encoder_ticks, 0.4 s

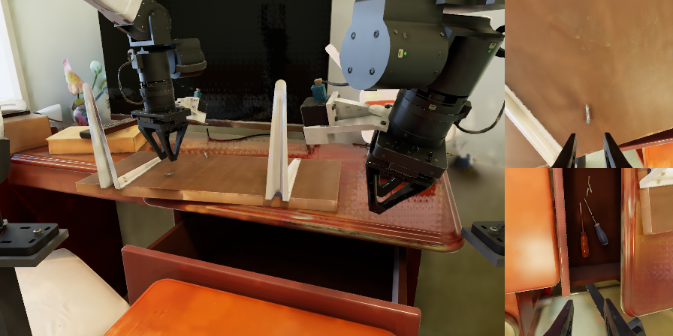R joints 114 86 58 -60 23 44, -46 -141 302, 33 20 -92, 90 -36 25, 31. L joints -42 99 69 -56 0 -7, 240 187 275, 4 -4 -100, -56 -83 1, 28. Camera -436 -8 464, 95 4 -31, 3 -100 -2
3349,3023,2708,1366,2307,2543,31,1576,3179,2836,1406,2052,1963,28

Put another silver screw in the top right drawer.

3349,3023,2708,1366,2307,2543,30,1583,3175,2841,1390,2051,1951,29
